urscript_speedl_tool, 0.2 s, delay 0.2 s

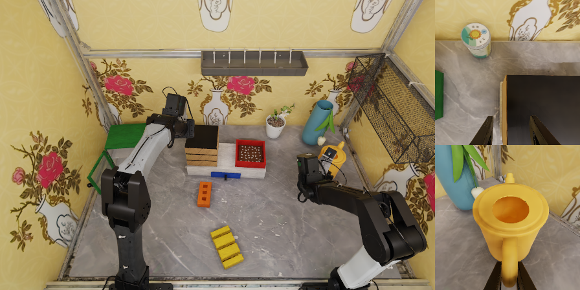R 401 780 536, 59 46 66, 75 0 -67, 15. L -124 684 657, 13 76 63, 99 -11 -8, 38. Camera 894, 0 76 65, 100 0 0

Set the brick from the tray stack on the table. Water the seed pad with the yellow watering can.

speedl(in_tool([-0.020, -0.002, 0.023, 0.00, -0.02, 0.01]), a=5) # right
rq_move(255) # right
speedl(in_tool([0.000, 0.000, 0.000, 0.00, 0.00, 0.00]), a=5) # left
rq_move(149) # left
